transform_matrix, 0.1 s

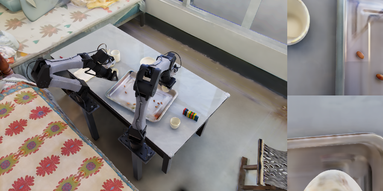R 385 -119 88, 18 1 -98, 7 -100 0, 57. L 205 183 92, 49 -16 -86, 17 -95 27, 87. Camera -387 -638 1106, 47 43 -77, 68 -74 0
right matrix: 0.980 0.071 0.184 0.385 0.071 -0.997 0.009 -0.119 0.184 0.004 -0.983 0.088; gripper: 0.057
left matrix: 0.853 0.167 0.495 0.205 0.276 -0.948 -0.156 0.183 0.443 0.269 -0.855 0.092; gripper: 0.087

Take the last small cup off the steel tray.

right matrix: 0.978 0.066 0.195 0.401 0.066 -0.998 0.010 -0.151 0.196 0.004 -0.981 0.108; gripper: 0.016
